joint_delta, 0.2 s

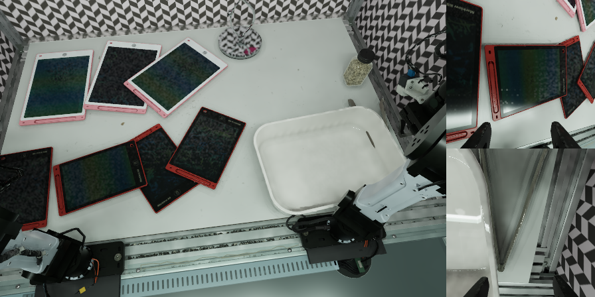R joints -47 89 69 -67 2 -54, 188 -509 114, 1 -6 -100, 12 -99 6, 54. L joints 64 77 56 -81 37 52, 164 405 143, 46 -45 -77, 13 -82 56, 49. Camera -109 -5 704, 46 -6 -89, -13 -99 0

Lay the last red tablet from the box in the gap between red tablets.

R495471535397370504506 L498507506455507492501
